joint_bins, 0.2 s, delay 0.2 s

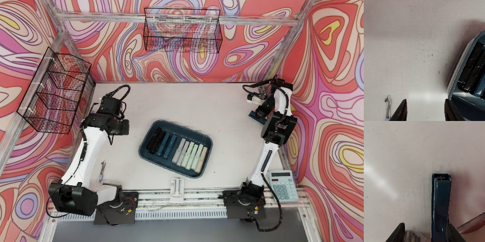R joints -22 139 130 -81 -8 -69, 443 -460 70, 4 12 -99, 74 -67 -5, 45. L joints -9 72 72 -66 -5 -8, 277 274 203, 40 1 -91, 0 -100 0, 44. Camera -156 26 980, 52 -3 -85, -2 -100 3

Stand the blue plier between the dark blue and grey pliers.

127 131 133 126 128 126 121 128 128 128 128 128 128 121
